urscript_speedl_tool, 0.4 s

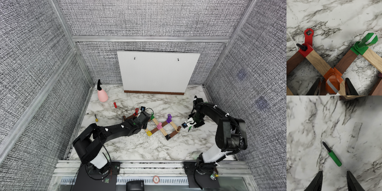R 377 838 401, 0 100 0, -42 1 91, 40. L -9 809 422, 15 76 64, 97 1 -25, 39. Camera 886, 0 77 64, 100 0 0

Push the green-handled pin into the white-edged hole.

speedl(in_tool([0.001, 0.000, 0.033, 0.00, 0.00, 0.00]), a=5) # right
rq_move(146) # right
speedl(in_tool([-0.003, 0.000, -0.001, 0.00, -0.01, 0.01]), a=5) # left
rq_move(146) # left
